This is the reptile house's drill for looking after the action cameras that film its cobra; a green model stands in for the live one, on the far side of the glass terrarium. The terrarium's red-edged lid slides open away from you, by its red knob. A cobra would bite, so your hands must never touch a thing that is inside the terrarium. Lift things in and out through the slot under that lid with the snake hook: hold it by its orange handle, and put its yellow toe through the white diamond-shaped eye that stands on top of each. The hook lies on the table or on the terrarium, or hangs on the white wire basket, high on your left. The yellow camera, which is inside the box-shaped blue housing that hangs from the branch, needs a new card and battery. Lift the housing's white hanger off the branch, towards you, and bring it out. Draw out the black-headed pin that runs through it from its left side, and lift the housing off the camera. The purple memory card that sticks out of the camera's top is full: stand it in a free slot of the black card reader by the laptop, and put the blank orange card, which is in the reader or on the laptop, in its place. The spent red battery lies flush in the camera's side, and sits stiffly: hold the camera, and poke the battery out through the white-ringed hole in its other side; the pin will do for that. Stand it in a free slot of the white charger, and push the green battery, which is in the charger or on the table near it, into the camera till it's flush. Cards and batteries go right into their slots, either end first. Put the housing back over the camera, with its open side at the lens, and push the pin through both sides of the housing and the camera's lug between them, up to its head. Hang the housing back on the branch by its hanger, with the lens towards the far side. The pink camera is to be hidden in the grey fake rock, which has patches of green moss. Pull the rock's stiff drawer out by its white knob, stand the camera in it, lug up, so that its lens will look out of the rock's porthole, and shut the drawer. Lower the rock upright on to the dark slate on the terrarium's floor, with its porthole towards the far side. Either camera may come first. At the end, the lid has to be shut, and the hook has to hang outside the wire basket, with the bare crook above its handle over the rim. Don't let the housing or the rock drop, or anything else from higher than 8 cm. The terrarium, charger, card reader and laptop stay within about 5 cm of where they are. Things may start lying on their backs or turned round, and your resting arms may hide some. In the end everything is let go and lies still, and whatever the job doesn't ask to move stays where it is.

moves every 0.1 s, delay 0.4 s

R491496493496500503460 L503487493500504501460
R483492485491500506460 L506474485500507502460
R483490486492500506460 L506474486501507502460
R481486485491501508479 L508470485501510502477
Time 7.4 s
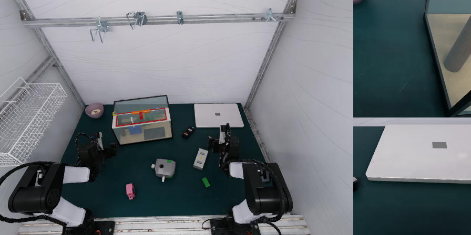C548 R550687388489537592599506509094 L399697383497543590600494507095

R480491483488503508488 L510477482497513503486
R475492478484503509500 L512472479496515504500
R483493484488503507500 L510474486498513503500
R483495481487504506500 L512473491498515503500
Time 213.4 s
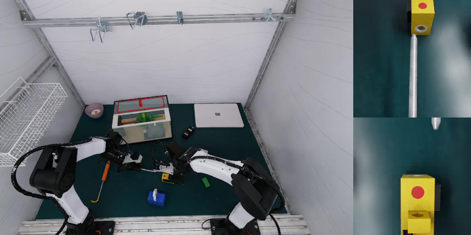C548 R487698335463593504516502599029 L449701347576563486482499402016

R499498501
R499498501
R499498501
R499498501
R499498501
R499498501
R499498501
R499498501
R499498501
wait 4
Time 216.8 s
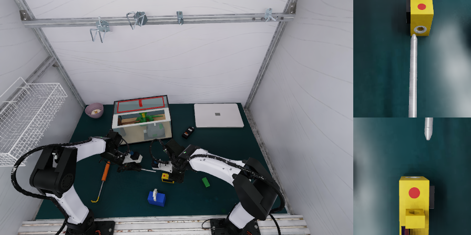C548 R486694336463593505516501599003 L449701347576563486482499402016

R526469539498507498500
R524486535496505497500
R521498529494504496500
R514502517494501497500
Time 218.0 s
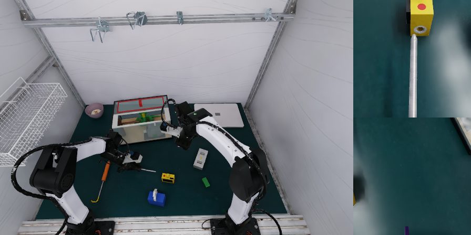C548 R495670364464592514534499594002 L449701347576563486482499402016

R515511537497505501500
R514513537498505501500
R514515536497505501500
R510512525497503501500
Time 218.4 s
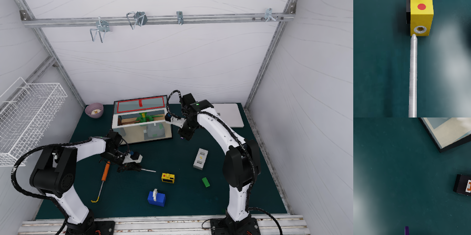C548 R500670379466592517542499591002 L449701347576563486482499402016

R510514525497503501500
R511517526497503501500
R513520534498505501500
R512519525497504501500
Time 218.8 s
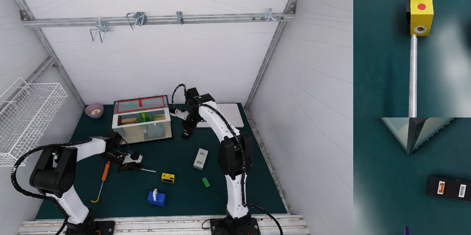C548 R505673393467592520549499587002 L449701347576563486482499402016

R512524523497504500500
R510525522497504500500
R510526527498504501500
R510525521497504501500
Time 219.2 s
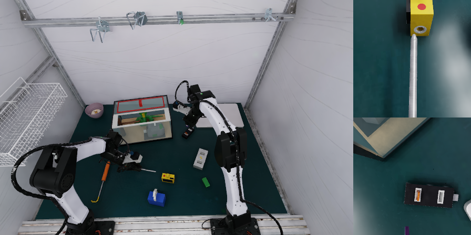C548 R508676403468592522554499584002 L449701347576563486482499402016

R510526515497504500500
R507523510497503501500
R505521509
R504519510
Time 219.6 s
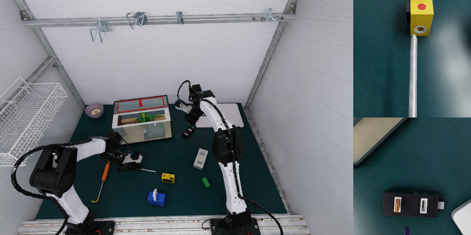C548 R510682411469592522557499582002 L449701347576563486482499402016

R504518509
R503518506
R502518505
R503520502
